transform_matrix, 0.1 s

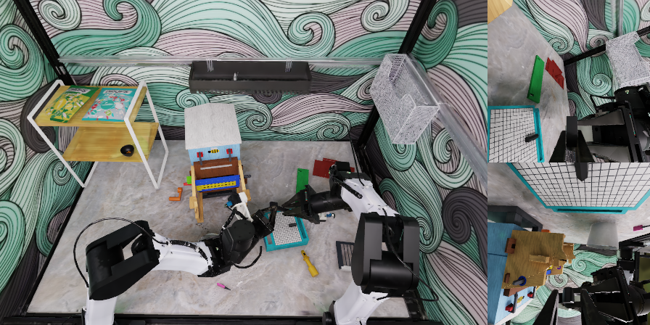R 312 -189 153, 10 84 -54, -99 3 -14, 22. L 304 -146 163, 79 -59 -15, -14 -42 90, 9. Camera -124 -68 885, 65 1 -76, 1 -100 0
right matrix: 0.102 -0.990 0.097 0.312 -0.544 0.026 0.839 -0.189 -0.833 -0.138 -0.536 0.153; gripper: 0.022
left matrix: 0.597 -0.141 0.790 0.304 0.688 -0.416 -0.594 -0.146 0.412 0.899 -0.151 0.163; gripper: 0.009

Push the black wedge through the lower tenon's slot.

right matrix: 0.097 -0.991 0.092 0.309 -0.544 0.024 0.838 -0.204 -0.833 -0.132 -0.537 0.161
left matrix: 0.597 -0.140 0.790 0.304 0.689 -0.414 -0.594 -0.146 0.410 0.899 -0.151 0.163; gripper: 0.000
